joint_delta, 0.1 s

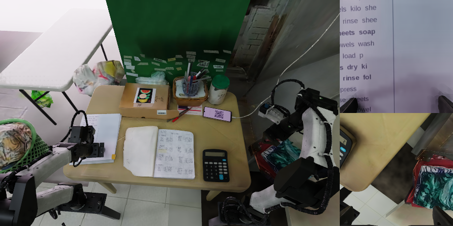R joints -23 92 92 -86 -9 -63, 278 -441 207, 12 12 -99, 65 -76 -1, 93. L joints 0 67 24 -23 -2 -6, 233 357 18, 39 4 -92, 10 -99 0, 89. Camera -98 -39 877, 56 3 -83, 7 -100 1

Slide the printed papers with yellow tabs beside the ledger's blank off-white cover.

R500500500500500500501 L498468524415498487501
